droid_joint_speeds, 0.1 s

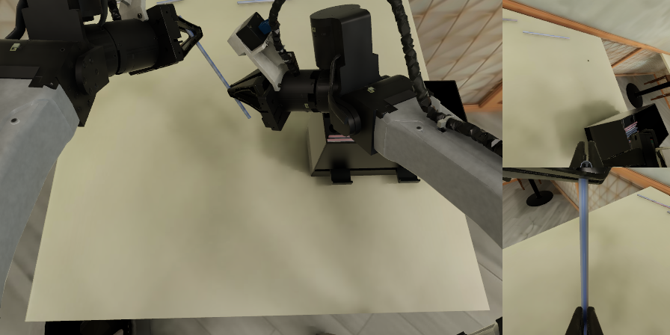R joints 21 104 75 -8 -39 -17, 421 41 193, 36 81 -47, 88 -46 -13, 6. L joints -4 97 85 -24 36 -20, 466 99 268, 61 -63 -49, -29 -74 60, 5. Camera 101 44 654, 38 -4 -92, -5 -100 2

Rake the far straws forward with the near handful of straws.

[0.00, 0.00, 0.00, 0.00, 0.00, 0.00, 0.67, -0.01, 0.01, 0.00, -0.02, 0.02, 0.00, 0.97]
